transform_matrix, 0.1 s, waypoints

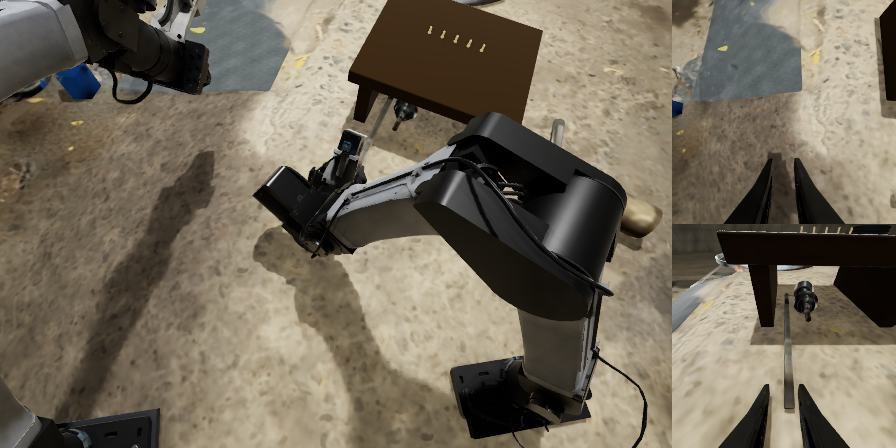R 387 -118 215, 79 -49 -36, -52 -85 0, 32. L 517 125 319, 52 -23 -82, -41 -91 0, 23. Camera 58 -2 745, 38 -12 -92, -14 -99 7
right matrix: 0.310 -0.522 0.795 0.387 -0.189 -0.853 -0.486 -0.118 0.932 0.001 -0.363 0.215; gripper: 0.032
left matrix: 0.750 -0.409 0.520 0.517 -0.336 -0.912 -0.233 0.125 0.570 0.000 -0.822 0.319; gripper: 0.023

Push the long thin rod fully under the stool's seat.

right matrix: 0.329 -0.517 0.790 0.385 -0.195 -0.856 -0.479 -0.116 0.924 0.004 -0.382 0.208
left matrix: 0.747 -0.409 0.524 0.517 -0.340 -0.912 -0.227 0.125 0.571 -0.008 -0.821 0.319; gripper: 0.024
